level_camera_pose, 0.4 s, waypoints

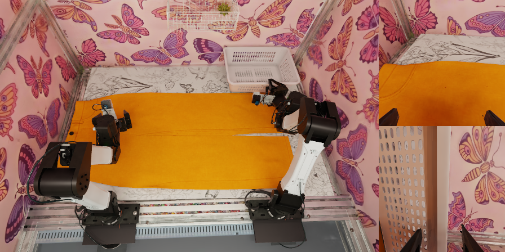R 386 774 668, -21 9 97, 0 -100 9, 47. L -312 775 499, -23 35 91, 97 6 23, 92. Camera 871, 1 87 50, 100 -1 0
R597693417479509597500400509047 L422694375477535591597506523092

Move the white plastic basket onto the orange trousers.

R596694417480510597500401510046
